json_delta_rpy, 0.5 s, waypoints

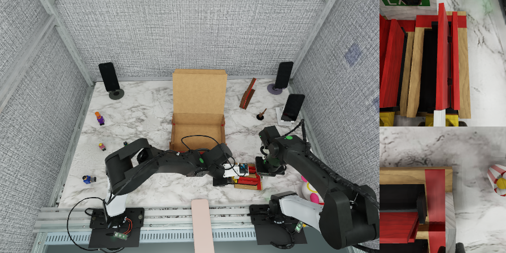R 147 -275 50, 0 1 -100, -12 -99 -1, 6. L 132 -149 37, -8 -68 -73, -99 12 0, 23. Camera -144 30 856, 55 -1 -84, -2 -100 0

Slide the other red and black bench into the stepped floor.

{"right": {"position": {"x": -0.2, "y": 0.2, "z": 0.1}, "rotation": {"roll": 0.0, "pitch": 0.0, "yaw": 0.1}, "grip": 0.00}, "left": {"position": {"x": 1.4, "y": 0.9, "z": 1.6}, "rotation": {"roll": -0.1, "pitch": -0.1, "yaw": 0.0}, "grip": 0.39}}
